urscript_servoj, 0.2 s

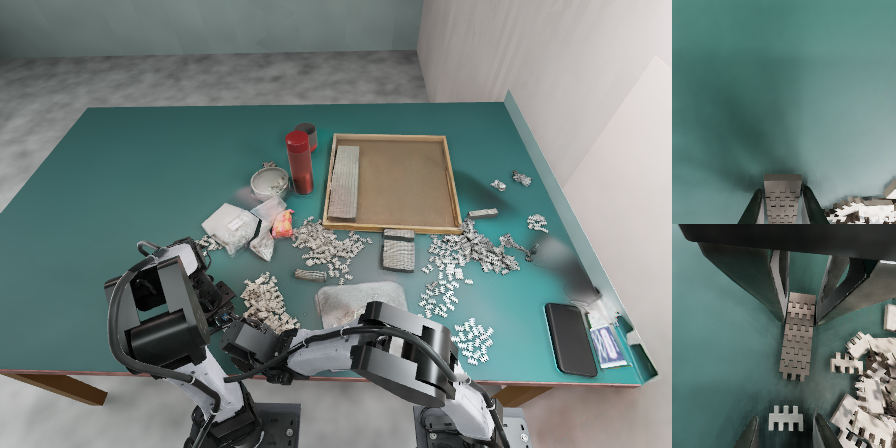R joints 75 122 73 0 14 15, 175 265 15, 40 55 -73, 82 -58 1, 30. L joints 26 101 57 -57 6 -22, 229 323 14, -11 -15 -98, 75 -66 2, 20. Camera -96 21 809, 62 4 -78, 2 -100 -3
servoj([1.3087, 2.1342, 1.2765, -0.0011, 0.2526, 0.2537]) # right
rq_move(173) # right
servoj([0.4479, 1.7545, 0.9995, -0.9921, 0.0973, -0.3914]) # left
rq_move(199) # left

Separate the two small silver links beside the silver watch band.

servoj([1.3069, 2.1311, 1.2751, 0.0071, 0.2508, 0.2507]) # right
rq_move(175) # right
servoj([0.4456, 1.7512, 0.9967, -0.9931, 0.0795, -0.3975]) # left
rq_move(211) # left
